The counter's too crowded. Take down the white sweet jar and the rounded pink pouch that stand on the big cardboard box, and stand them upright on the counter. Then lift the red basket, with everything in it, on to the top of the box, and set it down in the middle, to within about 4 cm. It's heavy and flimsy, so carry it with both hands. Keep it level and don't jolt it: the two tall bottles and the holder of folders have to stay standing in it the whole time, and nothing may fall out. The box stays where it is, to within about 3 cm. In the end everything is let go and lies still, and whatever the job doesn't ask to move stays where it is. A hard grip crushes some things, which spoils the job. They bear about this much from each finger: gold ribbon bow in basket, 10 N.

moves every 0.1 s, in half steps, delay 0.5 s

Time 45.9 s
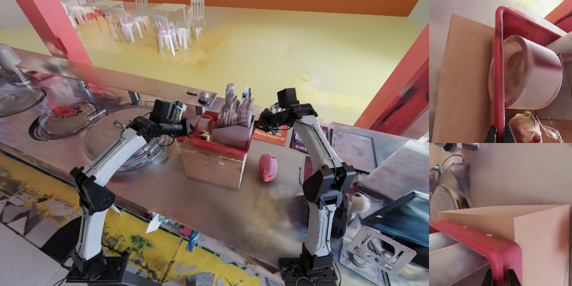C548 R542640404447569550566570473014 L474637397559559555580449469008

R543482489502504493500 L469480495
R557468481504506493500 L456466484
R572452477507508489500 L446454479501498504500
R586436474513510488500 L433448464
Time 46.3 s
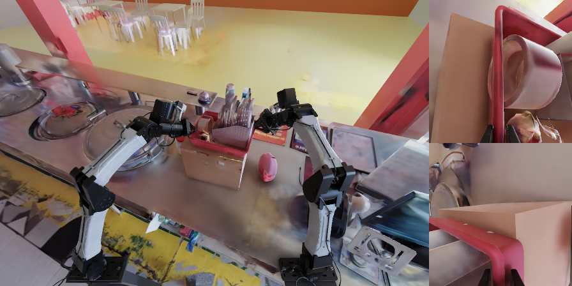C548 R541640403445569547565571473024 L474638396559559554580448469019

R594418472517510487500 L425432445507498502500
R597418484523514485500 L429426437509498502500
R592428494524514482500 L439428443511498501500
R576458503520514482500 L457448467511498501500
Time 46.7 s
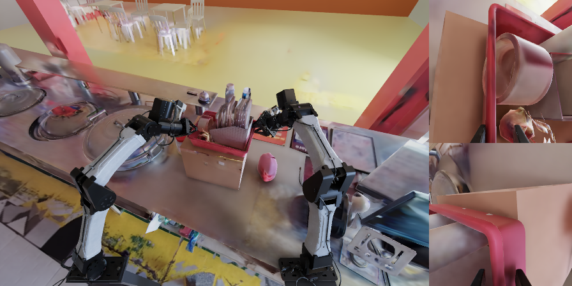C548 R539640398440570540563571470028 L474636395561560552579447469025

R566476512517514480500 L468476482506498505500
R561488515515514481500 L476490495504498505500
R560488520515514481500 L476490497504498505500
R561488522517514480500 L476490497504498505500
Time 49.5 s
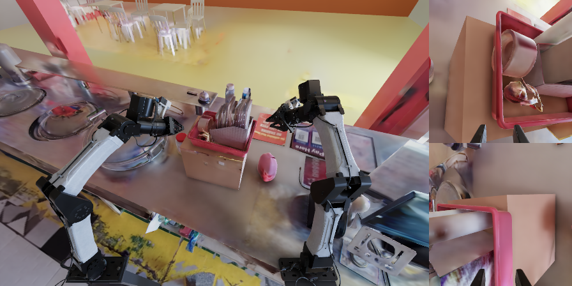C548 R554627393446569548566570473029 L462626386560559554580448469025

hold
hold
hold
hold
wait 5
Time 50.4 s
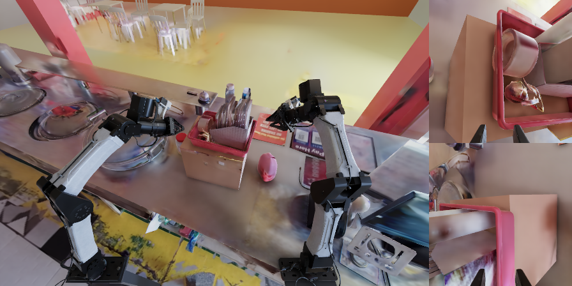C548 R553626393445568549565571474029 L462626386560559554580449469025

done
